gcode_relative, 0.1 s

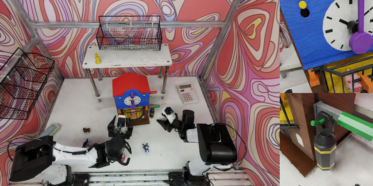R 322 -190 76, 59 72 -36, 77 -64 0, 49. L 247 31 201, 99 -7 -7, -8 -98 -16, 66. Camera -123 -58 873, 63 -1 -78, -2 -100 -1

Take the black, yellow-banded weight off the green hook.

T1 G91 G1 X0.0 Y-0.3 Z0.0 A0.0 B0.0 C0.0 S47.7
T2 G91 G1 X-2.5 Y-17.4 Z2.2 A-1.2 B-0.6 C1.0 S65.6
